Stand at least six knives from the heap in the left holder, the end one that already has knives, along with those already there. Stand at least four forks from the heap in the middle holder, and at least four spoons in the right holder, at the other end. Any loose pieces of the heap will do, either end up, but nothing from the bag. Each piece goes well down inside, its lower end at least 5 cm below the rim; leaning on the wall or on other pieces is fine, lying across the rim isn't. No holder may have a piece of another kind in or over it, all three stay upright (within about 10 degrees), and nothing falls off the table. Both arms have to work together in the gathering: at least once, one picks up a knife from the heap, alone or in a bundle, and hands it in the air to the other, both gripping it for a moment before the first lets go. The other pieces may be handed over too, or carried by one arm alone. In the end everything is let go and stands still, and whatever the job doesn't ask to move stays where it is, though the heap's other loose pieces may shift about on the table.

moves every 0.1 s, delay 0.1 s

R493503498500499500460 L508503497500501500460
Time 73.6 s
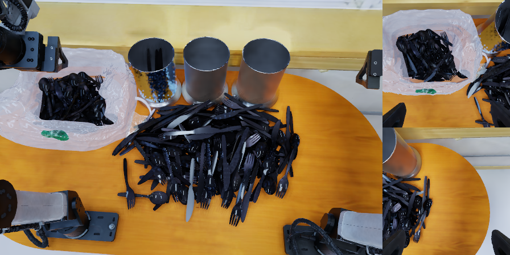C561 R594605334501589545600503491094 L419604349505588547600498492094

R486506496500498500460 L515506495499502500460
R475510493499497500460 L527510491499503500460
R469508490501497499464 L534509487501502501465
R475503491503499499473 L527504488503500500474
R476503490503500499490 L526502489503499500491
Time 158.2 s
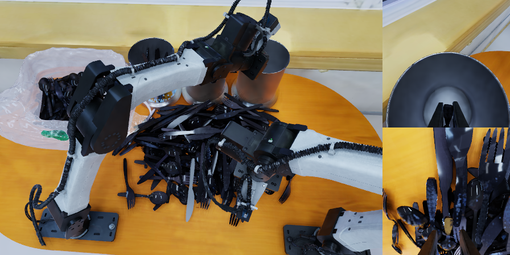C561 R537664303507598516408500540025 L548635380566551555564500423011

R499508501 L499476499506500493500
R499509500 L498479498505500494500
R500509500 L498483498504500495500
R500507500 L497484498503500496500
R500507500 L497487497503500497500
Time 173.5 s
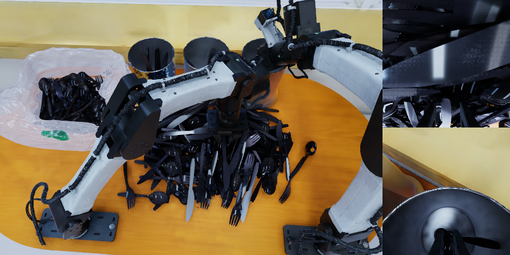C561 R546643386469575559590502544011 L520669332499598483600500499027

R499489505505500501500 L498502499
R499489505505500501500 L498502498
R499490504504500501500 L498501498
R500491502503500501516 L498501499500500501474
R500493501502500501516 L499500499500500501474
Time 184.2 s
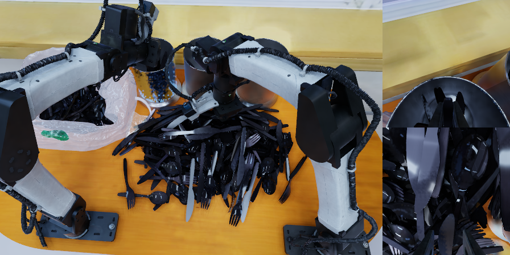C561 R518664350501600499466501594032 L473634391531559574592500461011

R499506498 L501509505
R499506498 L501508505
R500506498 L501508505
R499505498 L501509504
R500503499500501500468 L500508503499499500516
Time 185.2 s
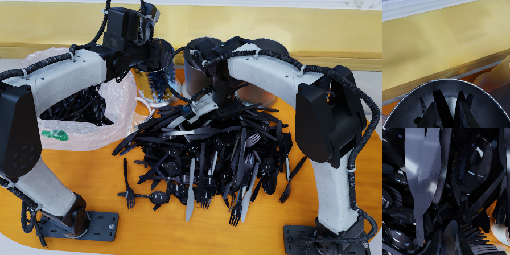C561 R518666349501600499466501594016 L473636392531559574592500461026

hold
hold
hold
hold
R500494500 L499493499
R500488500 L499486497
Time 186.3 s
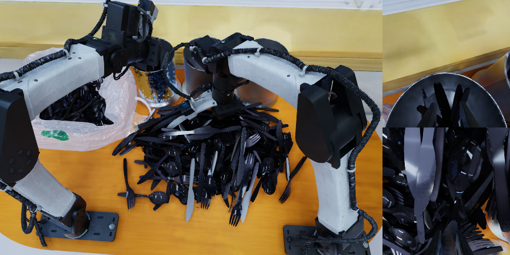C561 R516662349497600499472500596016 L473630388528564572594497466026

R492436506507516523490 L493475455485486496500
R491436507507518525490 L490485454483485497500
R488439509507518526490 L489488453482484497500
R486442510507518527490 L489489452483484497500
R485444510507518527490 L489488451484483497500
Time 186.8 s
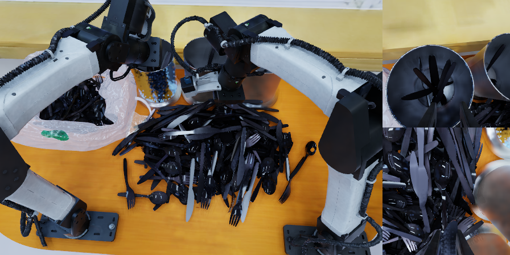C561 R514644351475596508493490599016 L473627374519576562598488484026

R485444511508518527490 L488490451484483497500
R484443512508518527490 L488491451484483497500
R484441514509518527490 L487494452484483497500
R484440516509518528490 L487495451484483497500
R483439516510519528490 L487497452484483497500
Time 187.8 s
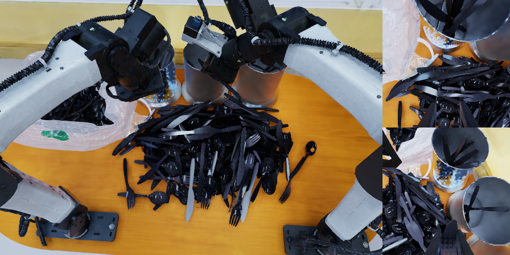C561 R504618359443573537545489589016 L470632347506593536595483527026

R478430518514518529490 L490511448481485496500
R480430520514519528490 L488515448479485496500
R481428522515520528490 L489518448478485497500
R481427523515521529490 L490518449478486497500
R478427526515518525490 L491517452480487497500
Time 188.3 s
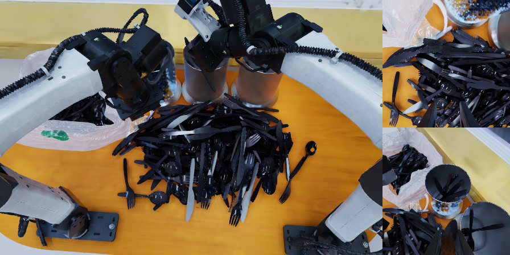C561 R494607364437556553563498578016 L470639335506598520587485548026

R476427529514515521490 L491516455481488497500
R478433530513512517490 L492511460484490497500
R474449532511509513490 L493511463484490497500
R472466531509506509490 L494512464484490497500
R472473529508505507490 L494512467485491497500
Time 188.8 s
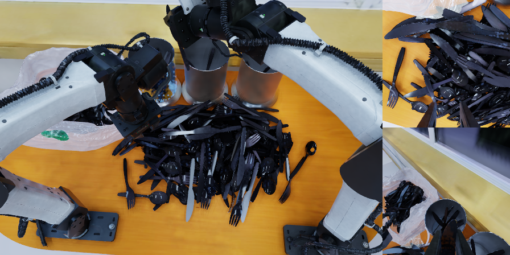C561 R483593373436542564571502570016 L468647326507600504578492561026

R476483524506504505490 L495510471487492497500
R483487519506504504490 L497506476489493497500
R487487516506503504490 L497504479490494497500
R490487515506503504490 L497502481491495497500
R491484513507503505490 L496502482492496498500
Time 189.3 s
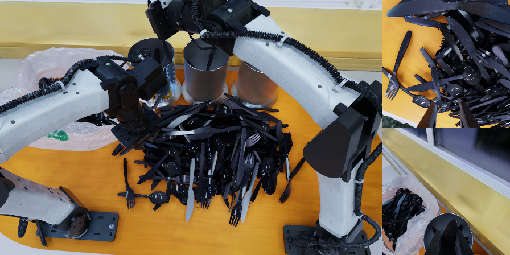C561 R474597379437543564572502569016 L468652321509599496573496568026

R495480510507503505490 L495500483493497498500
R495478509507502505490 L494499484493498499500
R495476510508502506490 L494499485493498499500
R494477510508502506490 L494499485493498499500
R494480510507502505490 L494500484493497499500
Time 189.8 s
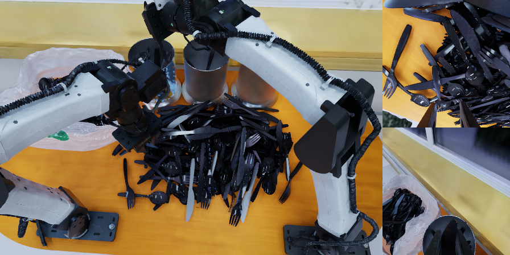C561 R472600381437544564572502569016 L469654320511599494571496570026

R493479511508502505490 L494500484492497500500
R494477510508503506490 L494499485493498500500
R497476508508503506490 L493498486493499500500
R498474507508503506490 L493498486493499500500
R499473508508502506490 L493498485493499500500
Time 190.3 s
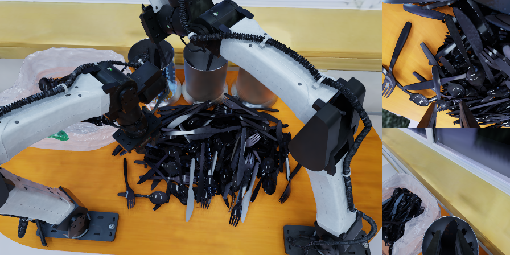C561 R470602382437544564572502569016 L469655320512599493570497572026

R499473508508502506490 L493498485494500501500
R499473508508502506490 L493498485494500501500
R499473508508502506490 L493497486494500501500
R499474507508502506490 L493497488495500501500
R500480506506502504490 L493497490496500501500
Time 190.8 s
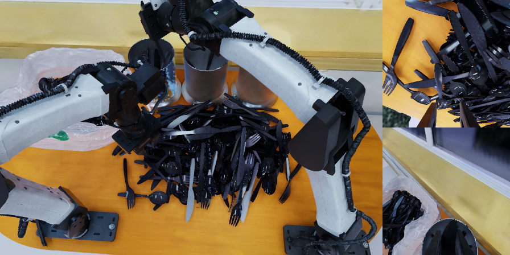C561 R470597383437539567573502568016 L468655317513599489569499572026

R500488504504501503490 L495498493
R500493502 L497499496
L499500499
R501502500
R501503500
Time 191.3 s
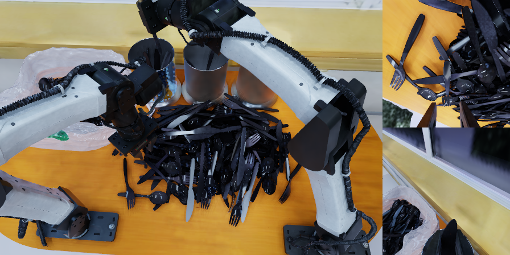C561 R469594384436535568573502568016 L467654316512598487569501572026

R501503500
R501503499
R500503499
R500503499
R500503499
R501503499
R501503499
R500503499
R500502499
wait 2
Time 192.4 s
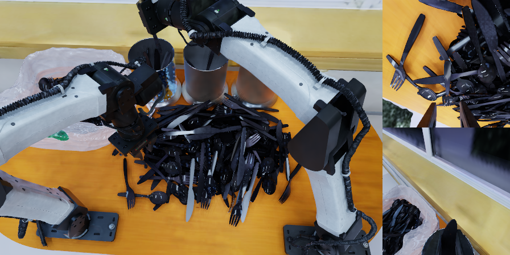C561 R469595384436536568573502568016 L467654316512598487569501572026

R500511499500500499509 L500506501
R500521499 L500512501
R500530499 L500519501
R502522499503500503500 L501523502
R501499499507500506500 L502520504
R501489499509500508500 L503519505502499499500
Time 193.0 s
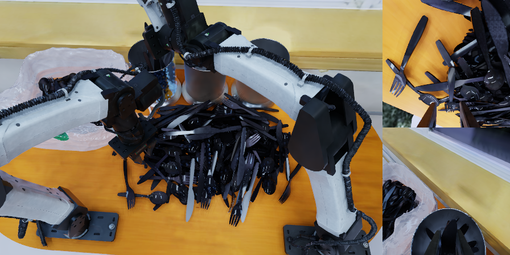C561 R470620384440547564574502568016 L466659315511598486569502572026

R500486500510500509500 L504520505
R500486500509500509500 L503519504
R500490501508500508500 L503517505
R499489501508500507500 L504515505
R499489501508500507500 L503514504
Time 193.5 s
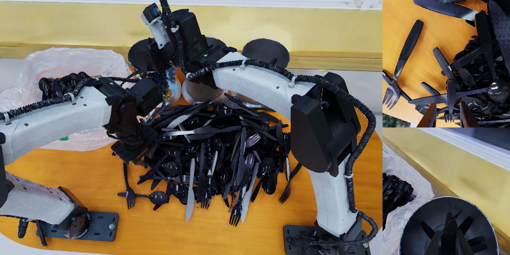C561 R470629383439544566574502568016 L466664315512598487569501572026

R498485501507500506500 L502512503
R499484502506500506500 L502511503
R499484502506500505500 L502510503
R499489501505500504500 L501510502
R499492500504500504500 L501510501
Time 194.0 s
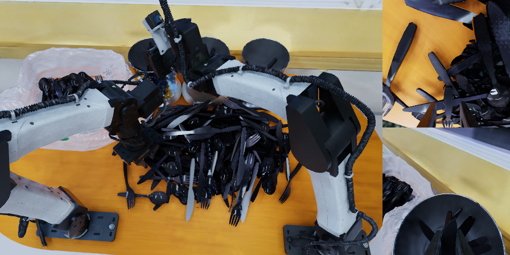C561 R470632384438540567574502568016 L467666316513598487569500572026

R499490501504500503500 L501509501
R499492501504500503500 L501510502
R499493501503500503500 L501510501
R499494501503500503500 L501510501
R499494501503500502500 L501509501
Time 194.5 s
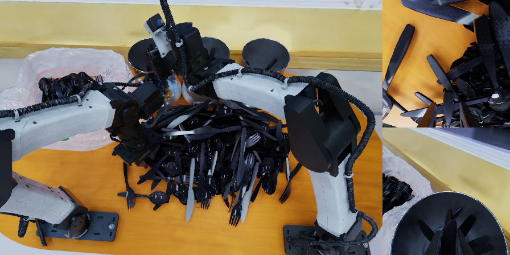C561 R470633383437539567574502568016 L467668316513598488569500572026

R499494501503500502500 L501509501
R499493501 L500508501
R499494501 L500508501
R499493501 L500507501
R499493501 L500507501
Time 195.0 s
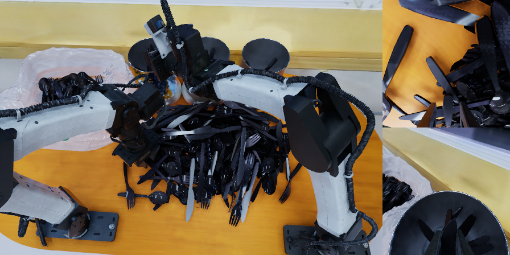C561 R470633384437538568574502568016 L467668316513598488569500572026

R499494501 L500506501
R499494501 L500506501
R499496501501500501516 L500505500500499501474
R500497501501500500516 L500503501500499501474
R500497500500500500510 L500501501500499501490
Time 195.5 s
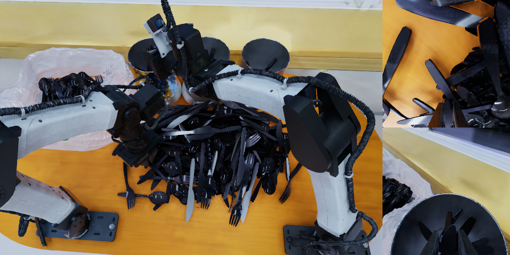C561 R469632384436536568574502568031 L467670316512598487569501572011

R500498500 L500501501500499501491
R500498500 L501500501500499500491
R500498500
R500498500
R500498500
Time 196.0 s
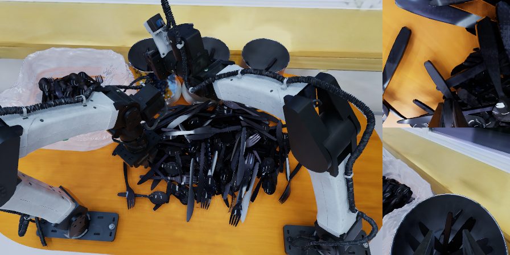C561 R469632384436536568574502568031 L467670316512598487569501572011

R500498500
R500498500
R500498500
R500498500
R500498500
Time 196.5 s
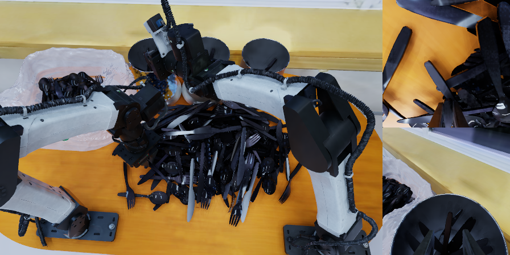C561 R469632384436537568574502568031 L467670316512598487569501573011

R500498500
R500497500
R500497500
R500498500
hold
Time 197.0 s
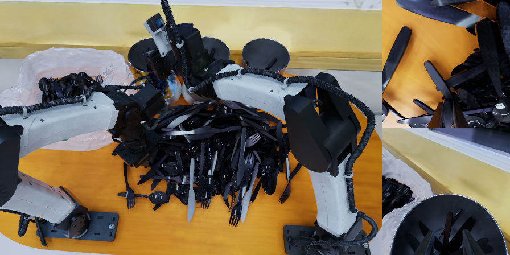C561 R469632384437537568574502568031 L467670316512598487569501573011

hold
R502490498
R503481496
R510472486501497497500
R517463476502494495500
R517465476503493496500
R521477470503489491494 L500494500
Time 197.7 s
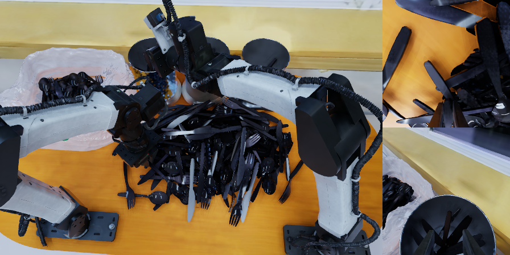C561 R473621380436537568572498569031 L467670316512598487569501573011

R522498464500484484494 L499488501501501500491
R517516470497486484500 L499489501
R520518468497485483500 L496479500502503501491
R525517465498484482500 L492471499503505503491
R522516470498486485500 L492473499503505502491
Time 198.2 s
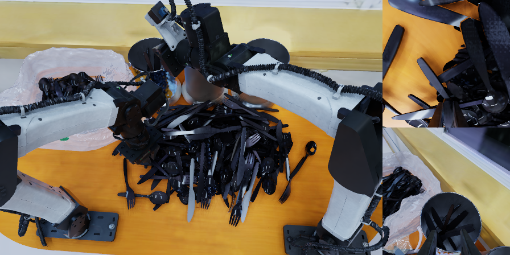C561 R478617370433545559560486579026 L468666318513598489569499573011

R523512468499485485500 L489466502506508503491
R524513465499483484500 L486463504509511505491
R521517469498486485500 L487467503508511505491
R523517468497485485500 L488464507510513505491
R523519467497484484500 L486463508511514506491
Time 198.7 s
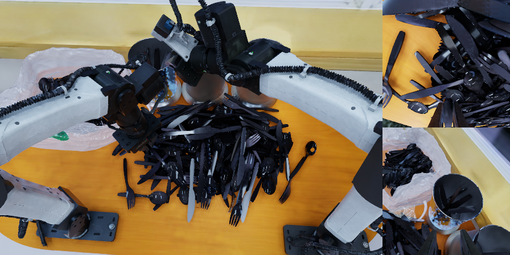C561 R485616360433554551545475586026 L468655322512599498574492567011

R523520468497485485500 L487464509511514506491
R524520465497485485500 L488461512513515506491
R526521463497484484500 L488460513513516507491
R524521466497485485500 L489464512512514506491
R525522465497485485500 L490463514513515506491
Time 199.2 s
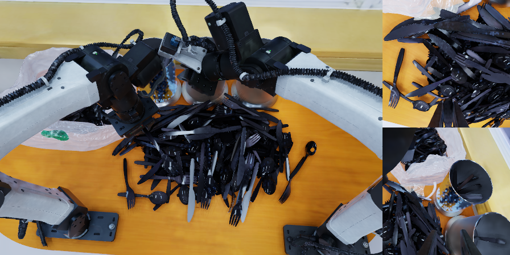C561 R494617350437565542525466591026 L468640330510599512584485553011

R526524463497484484500 L491463516514516507491
R522526462495484484500 L493464517514515506491
R523525461495483484500 L495464520514515506491
R524525460496483483500 L495466520513515508491
R522523462496484485500 L497471519512514508491
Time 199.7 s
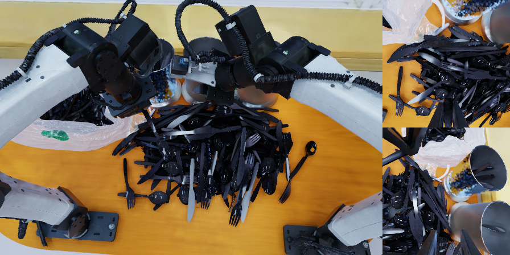C561 R501620342443575534507463592026 L469627337511596526590479537011

R524524461496484485500 L499472522513514508491
R524525459496484483500 L500472523513515509491
R522526462496485484500 L501473522512514508491
R524526462496485483500 L503471525513514507491
R527528462497485482500 L504470526514515508491
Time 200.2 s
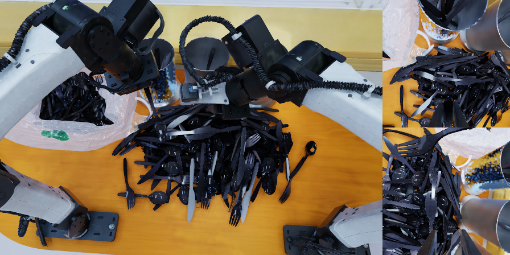C561 R507623331449582526485462591026 L472616345513591538596478520011

R526527465497487483500 L504474524513513507491
R527527464497486482500 L506473526514513507491
R529528464497486481500 L509471529515514507491
R527527467497487482500 L510473528515512506491
R529529465496487481500 L513472530516513506491
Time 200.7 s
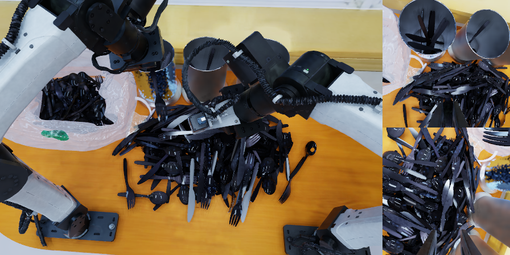C561 R514628321460589521464464586026 L477606354516586549598481502011

R531529465497486481500 L516471532517514505491
R529528467497488482500 L517471532517513504491
R530529466497487481500 L521471534518513504491
R531529466497486480500 L524470535519514504491
R530529469497488481500 L523472533518512503491
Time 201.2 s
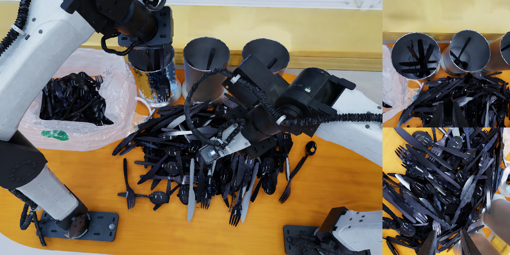C561 R520633312472594518446469578026 L483598363520579557598486485011

R532530469497488480500 L526474534519513503491
R532531468497487480500 L529475535519514503491
R531529471497488481500 L528475534519512502491
R531531471497488480500 L533479535519513502491
R532531473498488480500 L536482534519513502491
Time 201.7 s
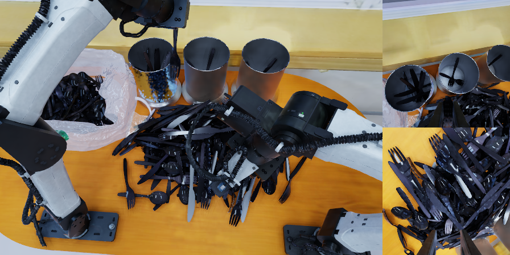C561 R525641303484598516430478568026 L492594373526572565595493470011

R531531473498489480500 L537482532519513501491
R530529477498490481500 L535487529516511500491
R528525481498492483500 L530489525514508499491
R526523484498493485500 L527489522512506498491
R525520485497494486500 L524489519510505497491
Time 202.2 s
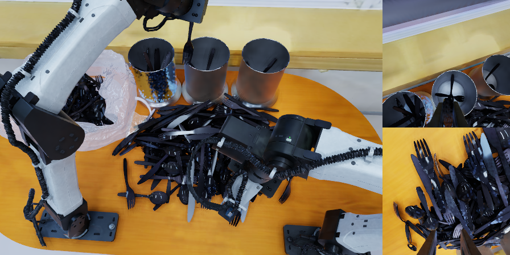C561 R530648297496599516420487558026 L502596382531566569591499459011

R523518487497495487500 L521489516509504497491
R521515489497497489500 L516487512509503497491
R521515489497497489500 L515489510508503497491
R521516489497497489500 L514490510508503497491
R521517488497497489500 L514493511507502498491
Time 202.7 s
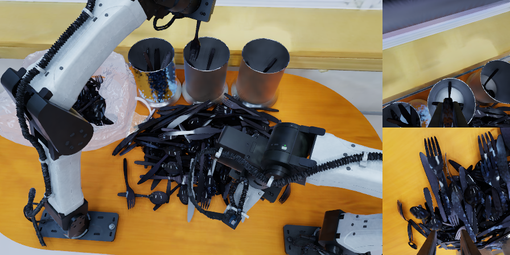C561 R531650295500599517417490555026 L505596384533564570591500458011

R520517489497497489500 L514497512506502498491
R519516489497497489500 L515499512506502498491
R518514491497498490500 L513495510506502498491
R518513491497498491500 L511491508506502498491
R518513492497499491500 L510491507506502498491
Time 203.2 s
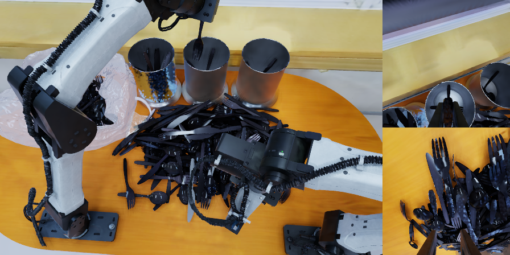C561 R532652294502598517415492553026 L507598386533564570591500458011

R517513492497499491500 L509490506506502498491
R517512493497499491500 L509490506506502498491
R517512493497499491500 L509489506506502498491
R515510494497499492500 L508491505506502498491
R511506495497499494500 L505493504504501499491
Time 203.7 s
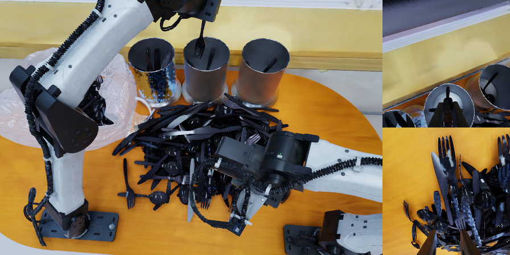C561 R534654293505598516415496552026 L509597387534561571590500456011

R508504496498500495500 L502495503
R506503497498500496500 L500499502
R504502498
R503501499
hold
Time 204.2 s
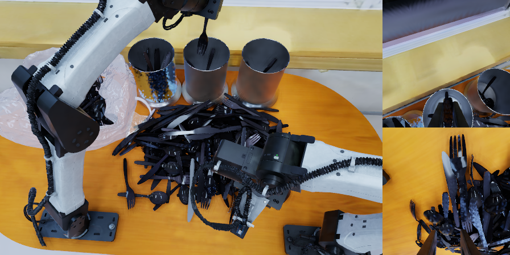C561 R536655292509598515414500552026 L510596388535559572590501456011

hold
hold
hold
L499502499
L499502499
L499501499
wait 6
L499502499
L499502499
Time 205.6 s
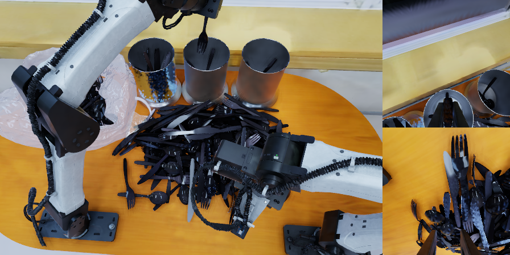C561 R536655292510598515414501552026 L510595388535559573590501456011

R500505499 L500513500500500500509
R500511499 L501524501
R499516499 L501536501
R495517501501499503500 L501528501503500497500
R492515502502499504500 L501508501507500494500
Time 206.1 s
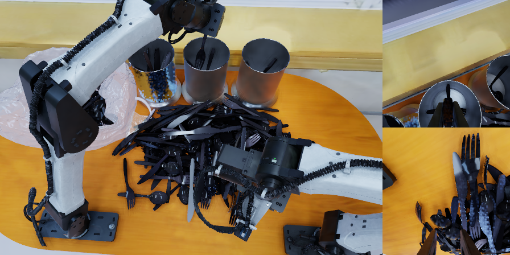C561 R539659291513598513415505552026 L510616388530568567590504456011

R490514503502499505500 L502498502510500491500
R489513503502499505500 L501499502511500491500
R489512503502499505500 L501502501510500491500
R489512503502499504500 L502504502509500492500
R489510503502499504500 L502501503509500492500
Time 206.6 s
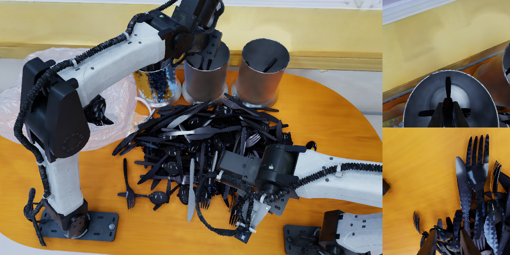C561 R540664291512598513414504552026 L510630388530567567590504456011

R489508503502499504500 L502496503509500492500
R490505503502500504500 L502488502509500493500
R490505503501500504500 L501485502508500493500
R491505503501500503500 L501485501507500493500
R492505502501500503500 L500489500506500494500
